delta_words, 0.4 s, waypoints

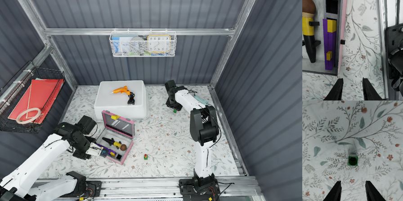R 156 773 587, 17 93 34, 88 1 -47, 37. L -313 737 263, 2 100 2, -26 2 -96, 30. Camera 867, -1 77 64, 100 1 0

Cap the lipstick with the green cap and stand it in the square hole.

R right 6 down 10 away 10 ccw 1 tipright 1 open 1 L down 1 near 1 tipaway 0 open 1
